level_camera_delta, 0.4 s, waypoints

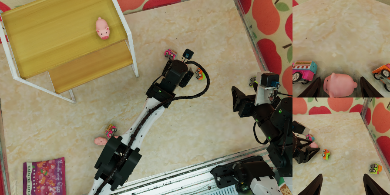R 318 586 139, -10 57 82, 99 -1 13, 70. L 151 749 275, 44 59 67, 84 0 -55, 65. Camera 769, 0 98 19, 100 0 0

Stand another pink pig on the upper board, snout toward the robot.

R500500500500500500501 L499503500500500500499
